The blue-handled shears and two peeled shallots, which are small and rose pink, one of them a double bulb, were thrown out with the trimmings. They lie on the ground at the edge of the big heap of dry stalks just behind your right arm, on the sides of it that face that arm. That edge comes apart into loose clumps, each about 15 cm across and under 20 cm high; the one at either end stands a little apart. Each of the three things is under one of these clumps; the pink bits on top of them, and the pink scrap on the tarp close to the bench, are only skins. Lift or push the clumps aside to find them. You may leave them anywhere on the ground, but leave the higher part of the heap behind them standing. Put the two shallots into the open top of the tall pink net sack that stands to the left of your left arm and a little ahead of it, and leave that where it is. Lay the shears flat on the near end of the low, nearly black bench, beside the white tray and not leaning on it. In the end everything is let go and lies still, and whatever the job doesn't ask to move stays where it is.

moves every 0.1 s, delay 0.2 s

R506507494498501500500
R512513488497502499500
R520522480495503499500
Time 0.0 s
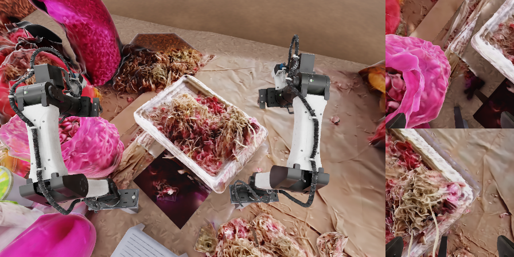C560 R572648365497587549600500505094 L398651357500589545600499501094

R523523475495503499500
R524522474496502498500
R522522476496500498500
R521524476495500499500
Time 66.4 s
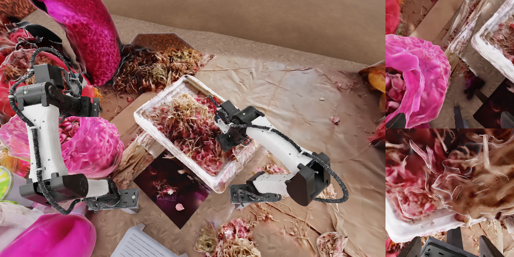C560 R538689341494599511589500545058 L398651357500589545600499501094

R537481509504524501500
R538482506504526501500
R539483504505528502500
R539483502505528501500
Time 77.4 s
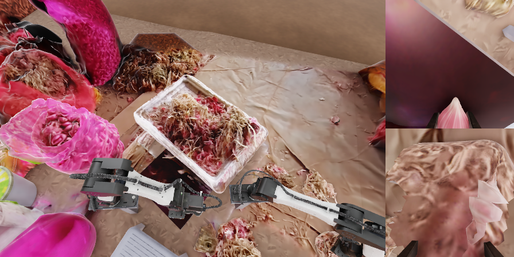C560 R671776247514598515435520427057 L481733282499600501491501400026

R504442497 L502451505499500488500
R517449494499500494506 L498473503499501494500
R522460493499500491500 L497493504
R522468495500500491506 L498498503
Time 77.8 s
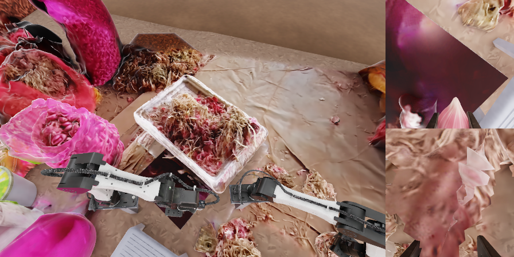C560 R665770248504599515433514427052 L482718281513599500491501400026

R523469495500500490506 L500498503
R525469494499500489500 L501497503
R525470493499500489506 L501497502
R522475494499500490500 L501498501
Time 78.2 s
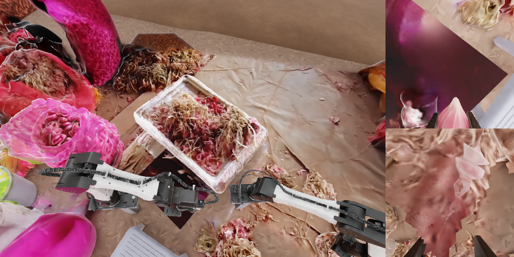C560 R664768248503599515433513427047 L481718282512599500491501400026

R516484497500500493506 L501498499
R509495499501500496500 L501497499
R505501500501500498506 L501498499
R504503499 L501498500
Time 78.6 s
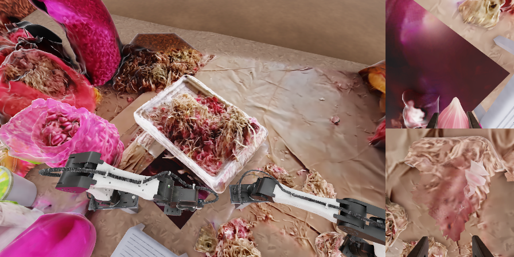C560 R669760246511598514434517427042 L481718282511599500490501401026

R502503499500500499506
R501504499
R499505500500500500506
R498505500
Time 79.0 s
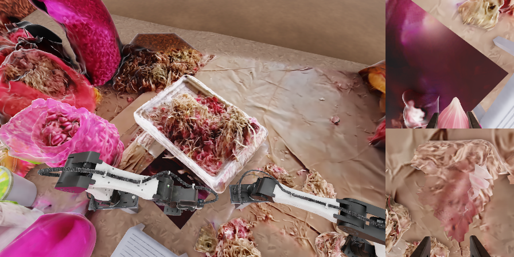C560 R671760246512598514434519427038 L481717282512599499490501401026

R498505500500500501506
R497505501
R497505501500501501506
R497505501
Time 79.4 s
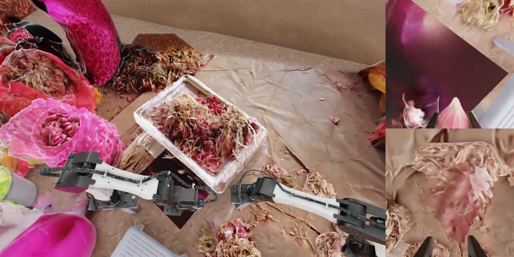C560 R671760246513598514434519427034 L481717282512599499490501401026

R497505501500500501506
R496505502
R495505502501500502506
R495504502
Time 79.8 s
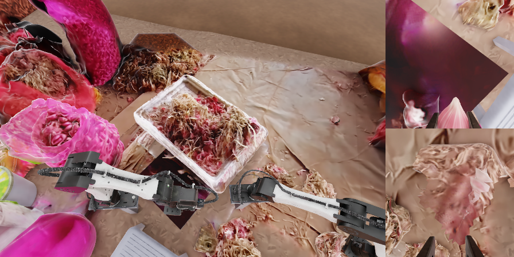C560 R671760246514598514435519427030 L481717282512599499490501401026

R495504502501500502506
R495504502
R496504502500500502506
R496503501
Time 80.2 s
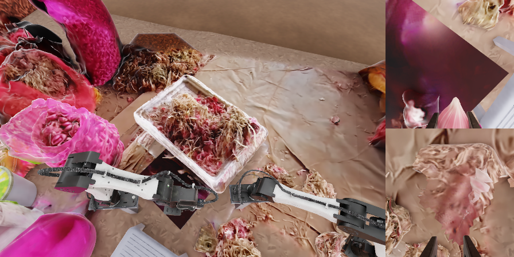C560 R671760246514598514435519427025 L481717282512599499490501401026

R496502501500500501506
R497501501
R498500500500500501506
R501499498
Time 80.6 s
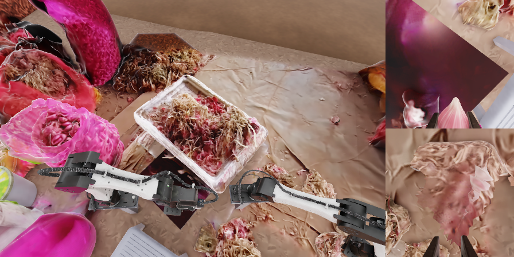C560 R670761246513598514434519427021 L481717282512599499490501401026

R502498498499500500506
R502498498
R502498499500500500506
R502498499
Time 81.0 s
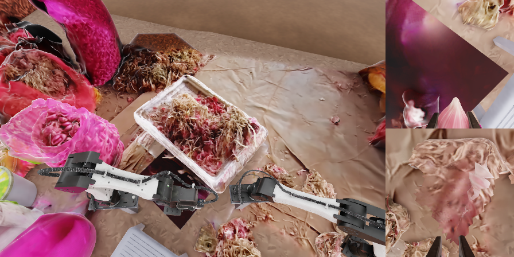C560 R670761247512598515434519427016 L481717282512599499490501401026

R502498499500500500506
R501498499
R500499500500500500506
hold
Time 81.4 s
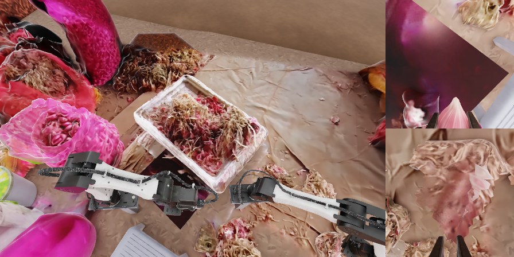C560 R671761246512598514434519427012 L481717282512599499490501401026

R500500500500500500506
hold
R500500500500500500506
hold
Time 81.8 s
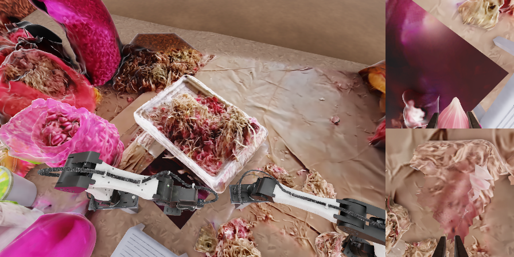C560 R670761246512598515434519427008 L481717282512599499490501401026

R500500500500500500506
hold
R500500500500500500506
hold
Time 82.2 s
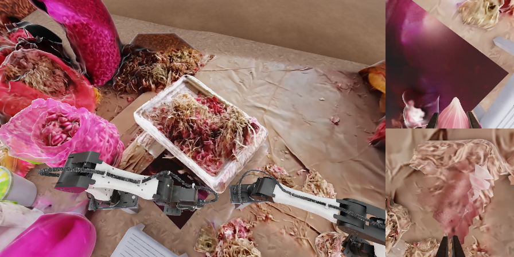C560 R670761246512598515434519427004 L481717282512599499490501401026

R500500500500500500506
hold
R500500500500500500506
hold
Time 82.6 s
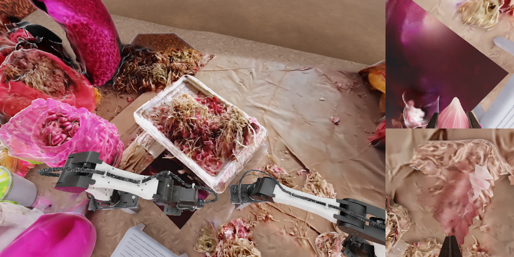C560 R670761246512598515434519427000 L481717282512599499490501401026

R501506499500500500540
R501511499499499501540
R502516498499498502540
R502517498498498502540
R503516498498497502540
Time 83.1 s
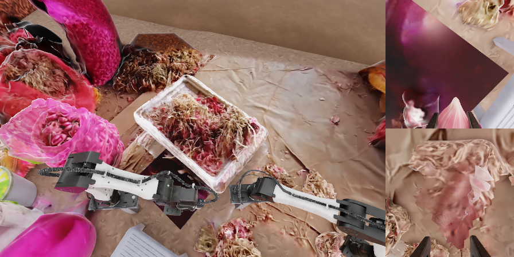C560 R671763246511598515434518427049 L481717282512599499490501401026

R502515498498497502526
R504516498498496501511
R502517499498496501500
R502522502498496501500
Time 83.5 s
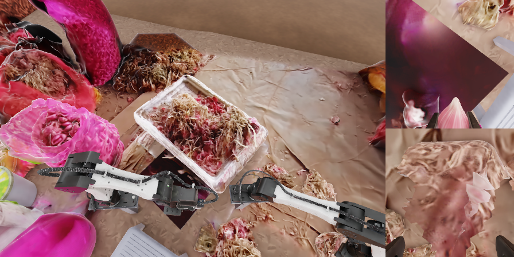C560 R671769245510599514434517427093 L481717282512599499490501401026

R503526502498497501500
R506528502498497500500
R508527503498497498500
R510519502497498497500
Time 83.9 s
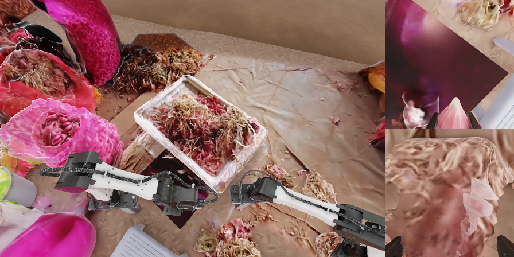C560 R670775245506599514434515426093 L481717282512599499490501401026

R508516501497498498500
R506512499497499498500
R504509498497499498500
R501508499498499499495
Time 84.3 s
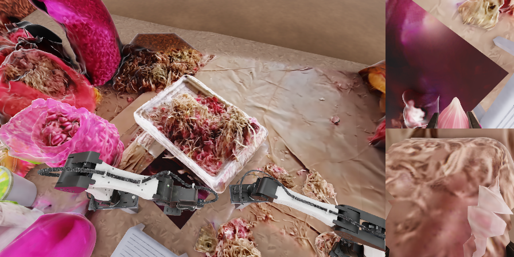C560 R672780246507599514436516425093 L481717282512599499490501401026

R501508500498499499495
R500508500498499500490
R500508499498499500490
R499508499498499500490
